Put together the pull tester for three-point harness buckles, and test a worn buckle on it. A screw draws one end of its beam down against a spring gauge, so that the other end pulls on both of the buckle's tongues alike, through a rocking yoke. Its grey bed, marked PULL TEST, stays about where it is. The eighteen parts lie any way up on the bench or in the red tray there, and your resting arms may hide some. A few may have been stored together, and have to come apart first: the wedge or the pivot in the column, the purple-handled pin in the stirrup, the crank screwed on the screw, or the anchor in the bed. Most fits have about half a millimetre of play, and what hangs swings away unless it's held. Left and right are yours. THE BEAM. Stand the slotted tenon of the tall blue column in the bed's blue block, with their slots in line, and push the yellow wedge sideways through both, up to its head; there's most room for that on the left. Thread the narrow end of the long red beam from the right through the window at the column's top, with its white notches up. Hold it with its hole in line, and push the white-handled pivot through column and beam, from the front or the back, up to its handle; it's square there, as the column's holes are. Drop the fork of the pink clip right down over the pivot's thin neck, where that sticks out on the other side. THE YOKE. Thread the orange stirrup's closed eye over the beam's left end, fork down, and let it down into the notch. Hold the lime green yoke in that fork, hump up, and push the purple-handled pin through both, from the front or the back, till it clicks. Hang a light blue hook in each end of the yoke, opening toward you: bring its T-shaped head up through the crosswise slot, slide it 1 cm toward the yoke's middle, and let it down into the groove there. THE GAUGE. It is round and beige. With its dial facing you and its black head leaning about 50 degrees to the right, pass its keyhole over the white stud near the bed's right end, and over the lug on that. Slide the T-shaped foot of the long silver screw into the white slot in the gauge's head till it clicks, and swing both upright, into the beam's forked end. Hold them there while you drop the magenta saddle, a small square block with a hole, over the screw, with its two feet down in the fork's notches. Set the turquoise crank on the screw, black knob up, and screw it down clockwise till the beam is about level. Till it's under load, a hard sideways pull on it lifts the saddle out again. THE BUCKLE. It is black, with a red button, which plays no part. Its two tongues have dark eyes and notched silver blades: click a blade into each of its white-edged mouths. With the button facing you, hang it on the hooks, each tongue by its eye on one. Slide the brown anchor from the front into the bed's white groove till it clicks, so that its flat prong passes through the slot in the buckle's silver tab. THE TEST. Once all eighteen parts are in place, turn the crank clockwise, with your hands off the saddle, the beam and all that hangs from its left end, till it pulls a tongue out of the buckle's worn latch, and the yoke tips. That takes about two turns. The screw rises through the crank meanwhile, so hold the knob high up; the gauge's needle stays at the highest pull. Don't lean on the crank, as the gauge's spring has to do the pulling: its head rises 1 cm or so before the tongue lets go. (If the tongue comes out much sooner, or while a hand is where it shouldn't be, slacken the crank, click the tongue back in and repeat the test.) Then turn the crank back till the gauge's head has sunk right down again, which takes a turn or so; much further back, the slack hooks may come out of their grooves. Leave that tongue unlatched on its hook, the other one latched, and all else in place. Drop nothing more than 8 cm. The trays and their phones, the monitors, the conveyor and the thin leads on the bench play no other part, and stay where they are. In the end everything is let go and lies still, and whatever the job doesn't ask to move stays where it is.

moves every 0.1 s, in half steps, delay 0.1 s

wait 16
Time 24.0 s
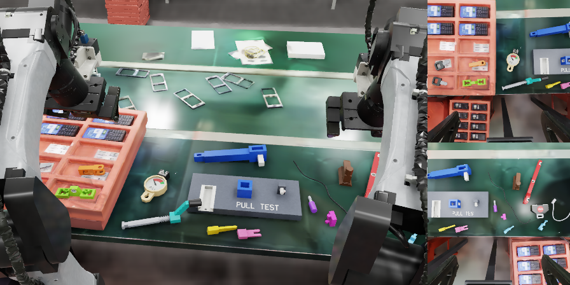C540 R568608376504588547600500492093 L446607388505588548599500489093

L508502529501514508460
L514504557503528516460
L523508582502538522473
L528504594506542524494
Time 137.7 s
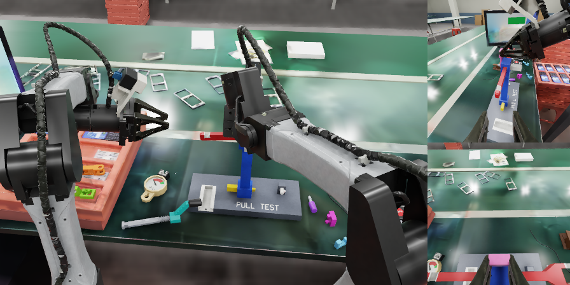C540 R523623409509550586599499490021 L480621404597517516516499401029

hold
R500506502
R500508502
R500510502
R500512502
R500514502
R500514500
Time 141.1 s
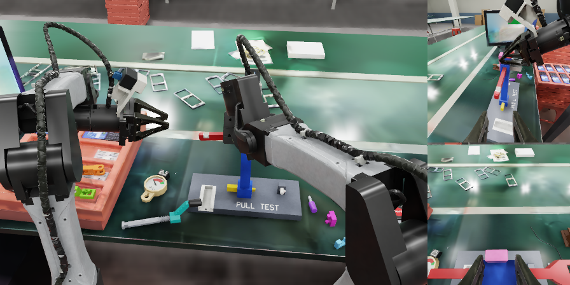C540 R523627409509551585600499490037 L480621404597517516516499401029

R502488504
R500488504
R500488504
R500488504
R500488504
R500490504
R500490504
R500490504
R500490502
R500490502
R500490502
R500490502
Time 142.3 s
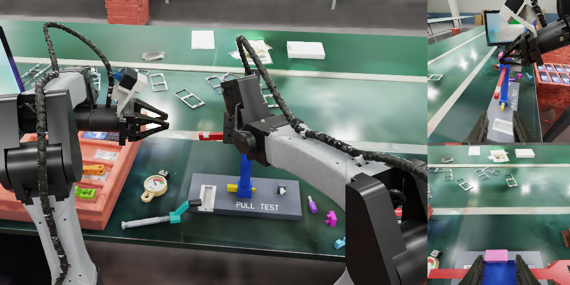C540 R523626409509551586600499491037 L480621404597517516516499401029

R500490502
R500490502
R500492502
R500492502
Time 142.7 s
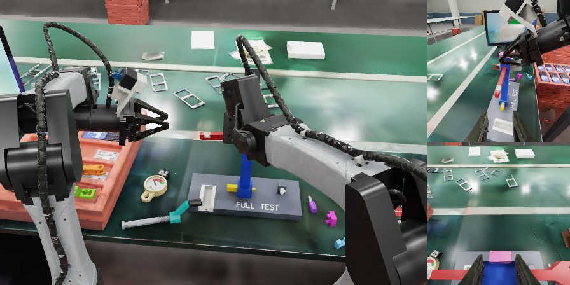C540 R523626409509550586600499491037 L480621404597517516516499401029

R500492502
R500494500
R500494500
R500494500
R500494500
R500494500
R500494500
R500496500
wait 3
R499492490 L496508502484496505496
R497486480 L490518503469492510500
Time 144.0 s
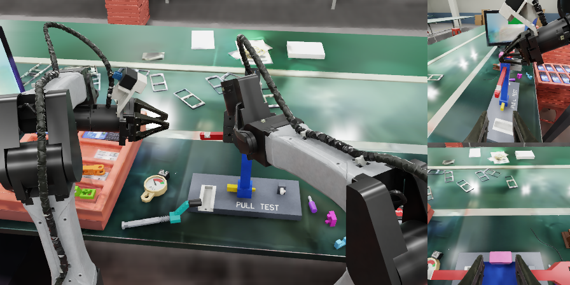C540 R523626409509550586600499491037 L480621404597517516516498401028

R497476462 L484526503457488513500
R496476446 L482528505453486517500
R495488456 L477528508451482517500
R502504472492504497500 L473528510451480519500
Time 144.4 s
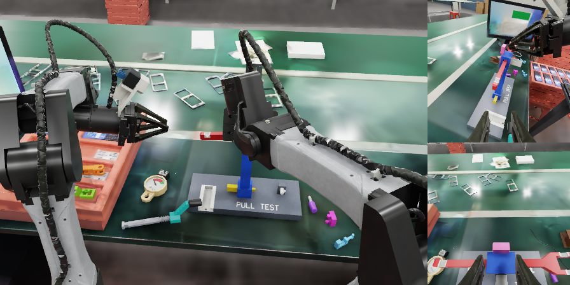C540 R522619403506547588600501492037 L479625404595526515521478405026

R507516488492504495500 L471528510451478519500
R505518492492504495500 L469526512451476519500
R502514496494502498500 L469528512451474517500
R500514496494502498500 L467528512451474517500
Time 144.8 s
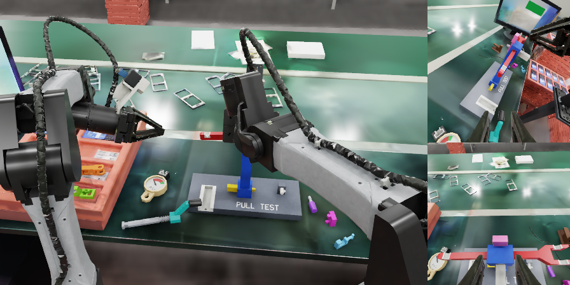C540 R522619402508548587600501491037 L476629404591538516533457416026

R500512496494502498500 L467528512451472517500
R498510498 L467528512453472519500
R498506500 L467532510451470517500
R498504502 L467532508451468517500
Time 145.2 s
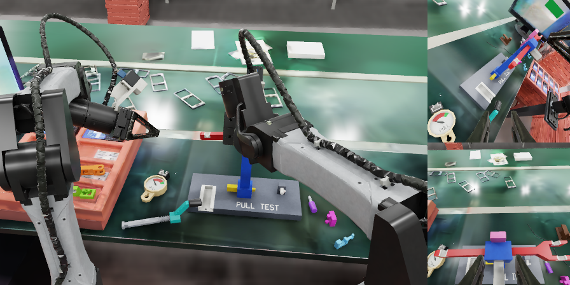C540 R523621401509550586599499490037 L472632405585549517547442434026

L465532510451466517500
L465532510451466517500
L463532512453464517500
L463532510453464517500
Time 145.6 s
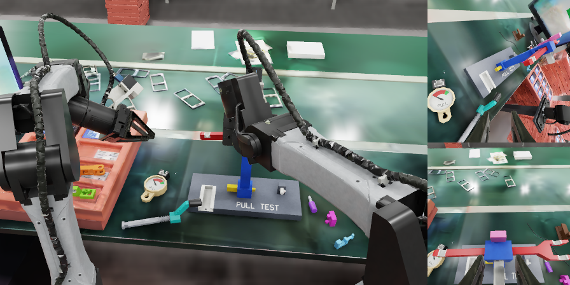C540 R523621402509550586599499490037 L468635406579558518559434453026

L463534508453462517500
L463532510453460517500
L463532508455460517500
L461530507455458517500
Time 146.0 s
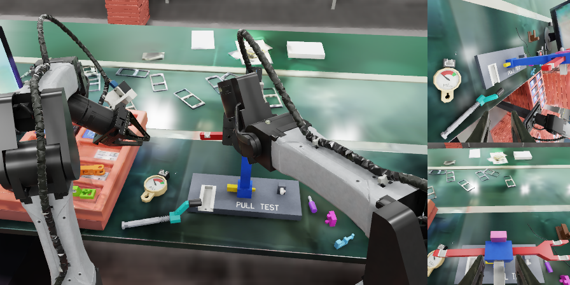C540 R523621402509550586599499490037 L465639407572567517569431479026

L461530507457458517500
L461530507459456519500
L461530507459456519500
L461530507461456519500
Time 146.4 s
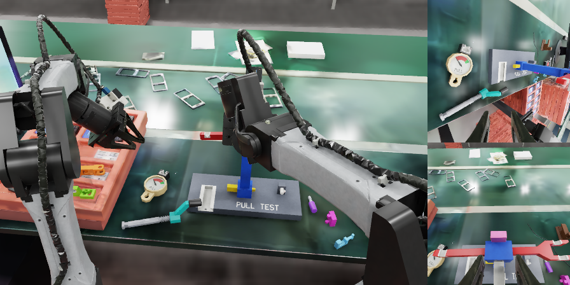C540 R523621402509550586599499490037 L461642407564576515576435506026

L461530507461454519500
L461530507463454520500
L464528506463452520500
L463528508465452520500
